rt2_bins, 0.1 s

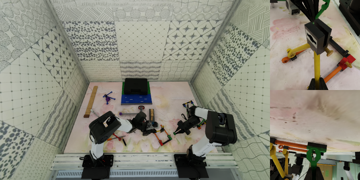R 167 -244 54, -26 65 -72, -85 -51 -15, 6. L 181 -93 48, -13 -86 -50, -99 14 4, 7. Camera -99 53 877, 64 0 -77, -1 -100 -1

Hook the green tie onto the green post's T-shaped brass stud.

0 128 128 127 128 127 128 255 128 128 128 128 128 128 255
